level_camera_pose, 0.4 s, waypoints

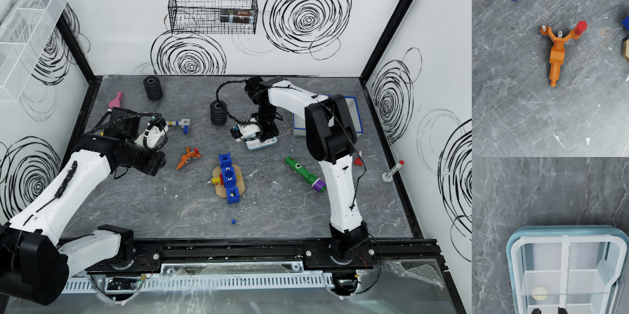R 115 822 599, 0 100 2, -30 -2 95, 13. L -214 708 436, 24 87 44, 88 1 -48, 50. Camera 860, 2 85 53, 100 -3 0
R529706400500600502470498595013 L446677359524587544588501452050

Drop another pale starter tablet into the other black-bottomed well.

R529710399501600500470500595013 L446677359524587544588501452051
